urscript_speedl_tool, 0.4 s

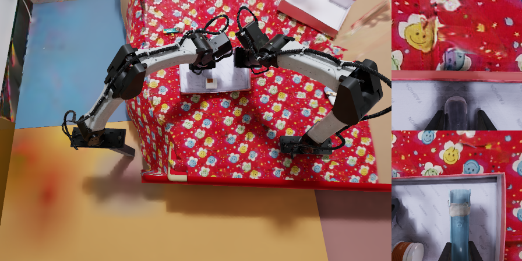R 163 807 459, -20 90 40, 98 19 6, 16. L 14 871 487, -4 91 41, 100 2 6, 32. Camera 917, -1 98 22, 100 1 0

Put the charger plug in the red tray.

speedl(in_tool([0.000, 0.000, 0.000, 0.00, 0.00, 0.00]), a=5) # right
rq_move(255) # right
speedl(in_tool([0.091, -0.021, -0.105, -0.25, 0.10, 0.13]), a=5) # left
rq_move(116) # left
